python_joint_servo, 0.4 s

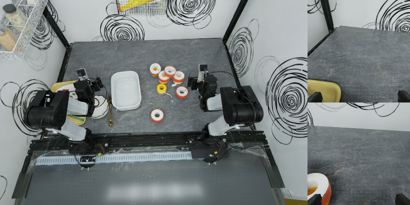R joints 1 85 13 55 -2 -2, 362 -286 101, 95 8 -29, 9 -100 1, 90. L joints -4 88 12 61 -16 -6, 358 325 103, 94 22 -25, 24 -97 3, 90. Camera -191 -21 841, 46 -2 -89, -4 -100 0
right.servo_j([0.022, 1.477, 0.225, 0.958, -0.039, -0.035])
right.gripper.move(0.090)
left.servo_j([-0.067, 1.541, 0.217, 1.056, -0.272, -0.097])
left.gripper.move(0.090)

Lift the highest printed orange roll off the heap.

right.servo_j([0.224, 1.424, 0.336, 0.725, -0.183, -0.055])
